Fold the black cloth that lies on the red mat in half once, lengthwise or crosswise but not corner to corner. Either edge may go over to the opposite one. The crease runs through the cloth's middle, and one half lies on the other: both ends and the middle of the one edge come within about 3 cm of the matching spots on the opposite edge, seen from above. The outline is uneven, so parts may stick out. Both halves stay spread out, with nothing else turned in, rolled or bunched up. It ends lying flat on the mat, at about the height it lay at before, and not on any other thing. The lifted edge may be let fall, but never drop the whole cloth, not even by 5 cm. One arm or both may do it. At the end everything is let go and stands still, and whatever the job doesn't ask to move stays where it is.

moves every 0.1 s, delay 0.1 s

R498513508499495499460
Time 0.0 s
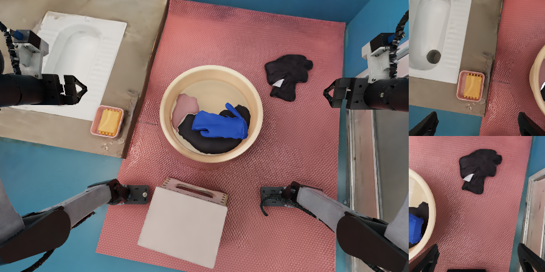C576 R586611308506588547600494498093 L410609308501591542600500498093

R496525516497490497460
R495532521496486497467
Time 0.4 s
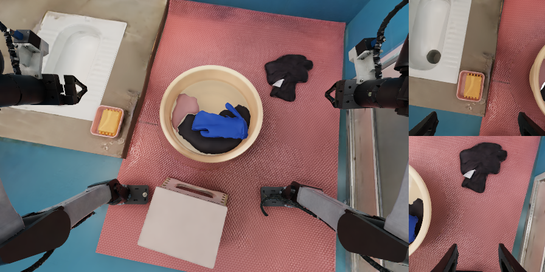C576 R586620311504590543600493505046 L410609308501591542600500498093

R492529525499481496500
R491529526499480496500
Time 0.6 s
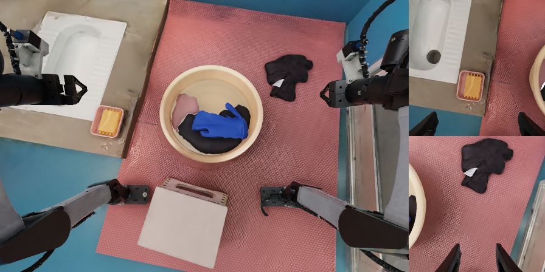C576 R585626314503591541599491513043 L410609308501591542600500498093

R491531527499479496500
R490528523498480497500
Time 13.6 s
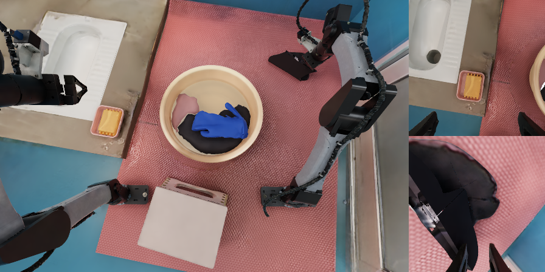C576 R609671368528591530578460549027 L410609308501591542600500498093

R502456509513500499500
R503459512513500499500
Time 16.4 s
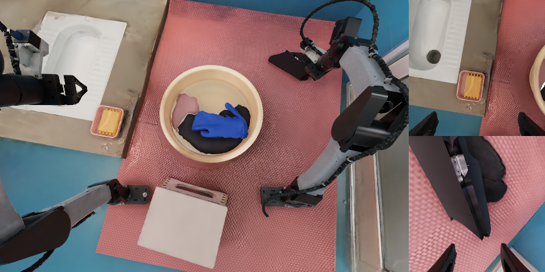C576 R610671359524589538574458552054 L410609308501591542600500498093

R512473511532475491500
R507479513530474491500
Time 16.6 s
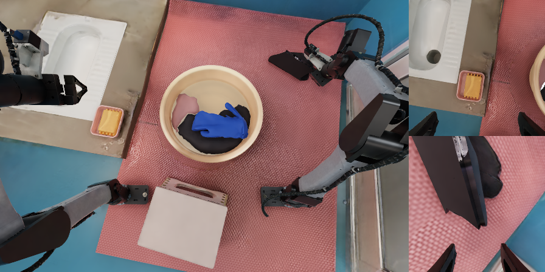C576 R614671357521584550569451553054 L410609308501591542600500498093

R505485512529474490500
R502485513528475490500
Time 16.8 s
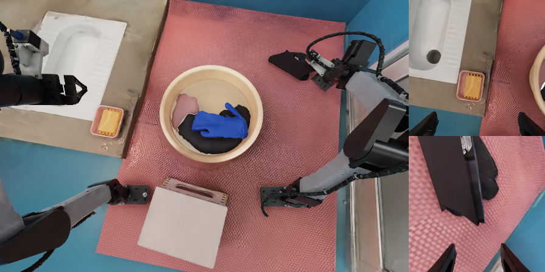C576 R615673356517578560563445555054 L410609308501591542600500498093

R500482514526477491500
R499477515524480491500
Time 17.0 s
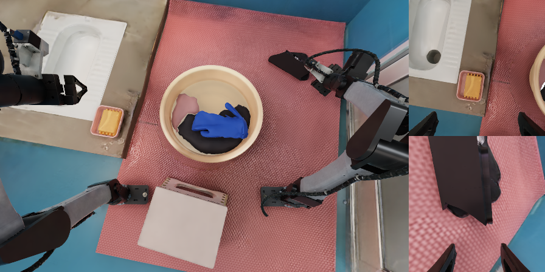C576 R616676356512573568556439556054 L410609308501591542600500498093

R498477516522483492500
R496484512518485493500
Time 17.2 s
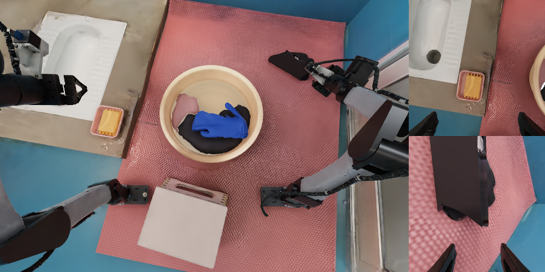C576 R617675358508566575550432554054 L410609308501591542600500498093

R495491509516486494500
R495497507514487494500
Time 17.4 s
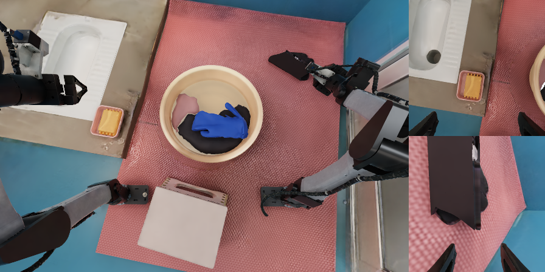C576 R617673360505559580545427551054 L410609308501591542600500498093

R496502504511489496500
R496501502507492497500
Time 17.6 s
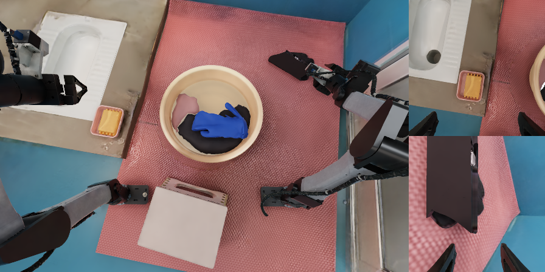C576 R616673361501555584542424550054 L410609308501591542600500498093

R497497501506494497500
R497494501504496497500
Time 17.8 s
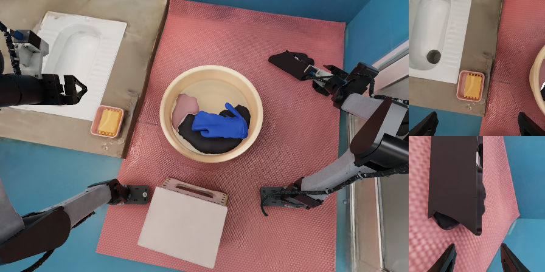C576 R616674362499553585540422549054 L410609308501591542600500498093

R497497500503497498500
R498498499502498498500
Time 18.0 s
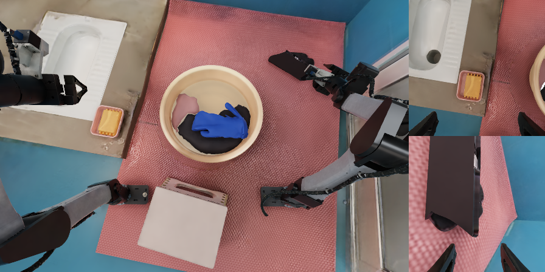C576 R616673362499552585539421548054 L410609308501591542600500498093

R498498499502498498500
R498499498
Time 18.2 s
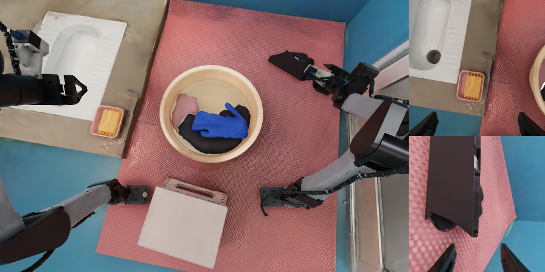C576 R616673362498551586538421548054 L410609308501591542600500498093

R498499499
R500497500
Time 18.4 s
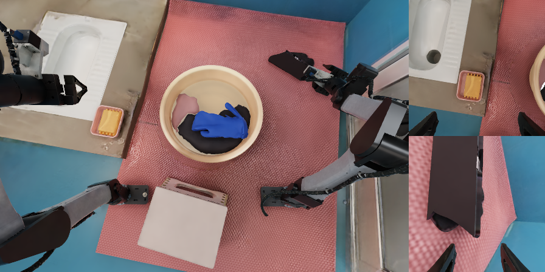C576 R615674362498551586537421548054 L410609308501591542600500498093

R500496501
R500497500
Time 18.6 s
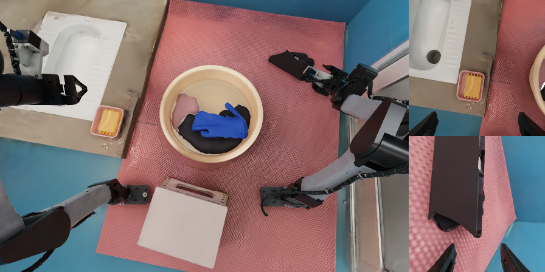C576 R615674362498551586536420548054 L410609308501591542600500498093

R500497500
R500497500
